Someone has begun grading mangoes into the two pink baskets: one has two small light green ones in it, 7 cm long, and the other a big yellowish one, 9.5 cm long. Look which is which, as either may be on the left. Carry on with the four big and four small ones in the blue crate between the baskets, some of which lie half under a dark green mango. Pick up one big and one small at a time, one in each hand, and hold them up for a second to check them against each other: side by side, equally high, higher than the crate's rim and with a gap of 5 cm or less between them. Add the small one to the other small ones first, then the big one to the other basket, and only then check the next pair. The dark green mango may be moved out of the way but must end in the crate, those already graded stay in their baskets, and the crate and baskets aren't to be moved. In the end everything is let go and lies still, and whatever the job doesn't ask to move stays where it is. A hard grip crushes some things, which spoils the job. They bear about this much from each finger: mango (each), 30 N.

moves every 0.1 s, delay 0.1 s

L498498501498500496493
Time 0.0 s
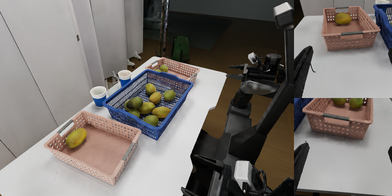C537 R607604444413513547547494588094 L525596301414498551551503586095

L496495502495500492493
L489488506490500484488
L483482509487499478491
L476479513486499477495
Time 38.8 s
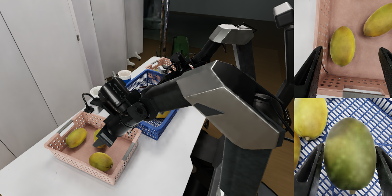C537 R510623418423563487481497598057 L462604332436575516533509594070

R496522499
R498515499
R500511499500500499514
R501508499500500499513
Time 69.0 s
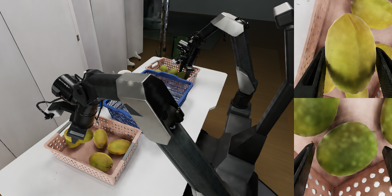C537 R555633477475597498476496597079 L440610339456589510507493599058

R501501499 L501502500
L501502500
hold
hold
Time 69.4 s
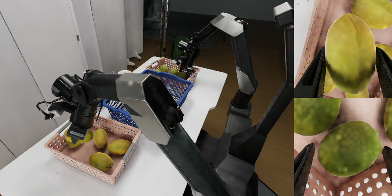C537 R556634477475597498476496597079 L440610339457590510507493599058

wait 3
R500493500 L500509502500499499490
R500486499 L500519504500498498490
R498468500 L497537504500498496490
R496454500 L497550504499498495490
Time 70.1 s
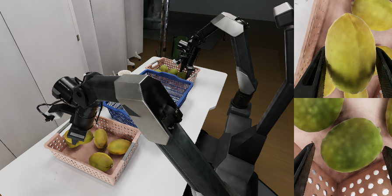C537 R557631476478597496476498597079 L439614339457590509506492600058

R495444501501500503500 L497548501499498495490
R496442501 L499539499500499496490
R497453501 L498523499
R497464501 L498513499
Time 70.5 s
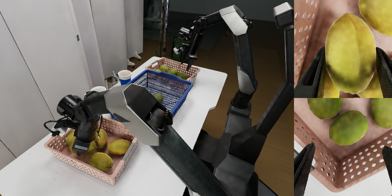C537 R556613476477597496476498597079 L438631340462592507504494600058

R498478500 L499508499500499500514
R498486500 L500506499500500500513
R499494500 L500503500500500500509
R499497500 L501503499
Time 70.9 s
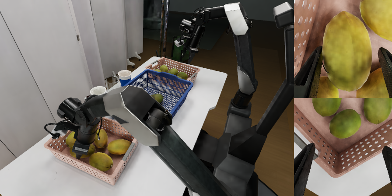C537 R556604476476597497477497597079 L437633340461592508504493600069

L503496499
L504489499
L505471500501500501500
L505457501501499503500
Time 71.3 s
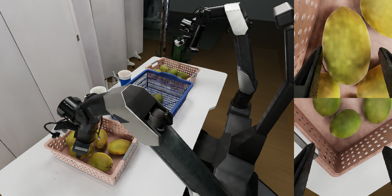C537 R556604476476597497477497597079 L438630339462592508503493600069

L503448500502499505500
L502446500503501505500
L502458499503501504500
L500468498502500503500
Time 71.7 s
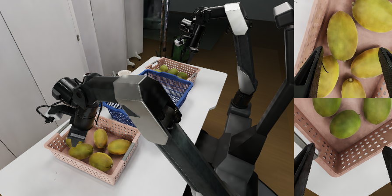C537 R556604476475597497477497597079 L439611339456589510503491600069

L501483498501500501500
L500492499501500501500
hold
L501502499
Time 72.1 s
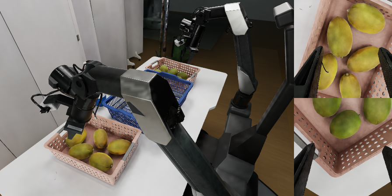C537 R556604476475597497477497597079 L439603339453587512503489599069

L501502499
L501503499
L501503499
L500503499
L500502499
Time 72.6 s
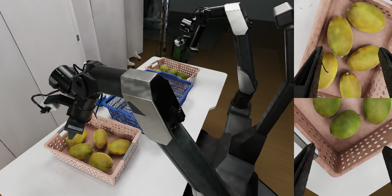C537 R556604476475597497477497597079 L439603339453587512503489599069

hold
hold
hold
hold
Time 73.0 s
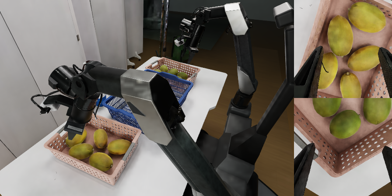C537 R556604476475597497477497597079 L439603339453588512503489599069

hold
hold
hold
hold
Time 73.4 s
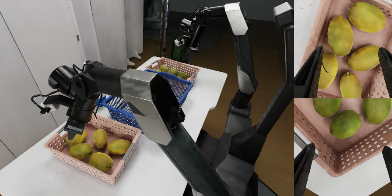C537 R556604476475597497477497597079 L439603339453588512503489599069

hold
hold
hold
hold
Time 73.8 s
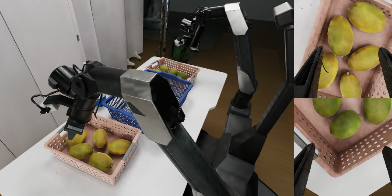C537 R556604476475597497477497597079 L439603339453588512503489599069

done
